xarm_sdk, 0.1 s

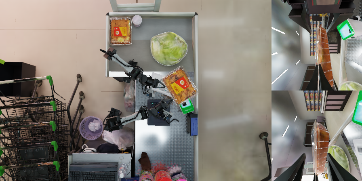R 396 112 279, 62 78 -3, -3 -2 -100, 54. L 308 189 284, 100 1 -2, -2 0 -100, 2. Camera 159 61 1976, -3 2 -100, 94 35 -2
right.set_servo_cartesian([396.4, 111.5, 279.2, -92.0, 0.7, -38.7])
right.set_gripper_position(492)
left.set_servo_cartesian([307.7, 188.7, 283.9, -91.0, 0.2, -89.5])
left.set_gripper_position(21)

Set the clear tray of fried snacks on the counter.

right.set_servo_cartesian([401.6, 120.9, 281.1, -91.6, 0.4, -38.8])
right.set_gripper_position(133)
left.set_servo_cartesian([307.7, 188.7, 283.9, -91.2, 0.3, -89.5])
left.set_gripper_position(0)
